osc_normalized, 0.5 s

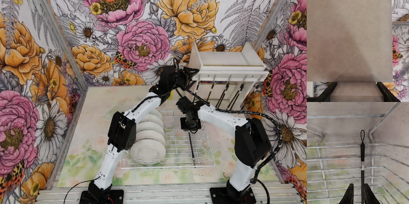R 321 -140 88, 18 -6 -98, -3 -100 6, 17. L 492 -166 333, 44 -90 -1, 1 -1 100, 59. Camera -137 63 868, 65 -1 -76, -2 -100 -1

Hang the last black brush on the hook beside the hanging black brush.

[0.004, 0.001, 0.003, -0.005, 0.003, 0.003, 0.64, 0.000, 0.000, 0.000, 0.000, 0.000, 0.000, -0.01]
